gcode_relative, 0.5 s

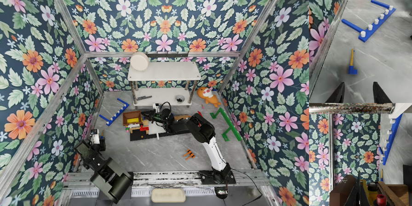R 398 155 143, 36 93 1, 1 0 -100, 5. L 229 442 82, 82 8 -57, 9 -100 -1, 44. Camera -125 84 908, 63 -1 -78, -2 -100 0

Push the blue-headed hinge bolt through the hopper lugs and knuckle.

T1 G91 G1 X0.0 Y0.0 Z0.0 A0.0 B0.0 C0.0 S0.0
T2 G91 G1 X-1.0 Y5.2 Z-13.5 A-0.8 B0.2 C0.3 S45.2
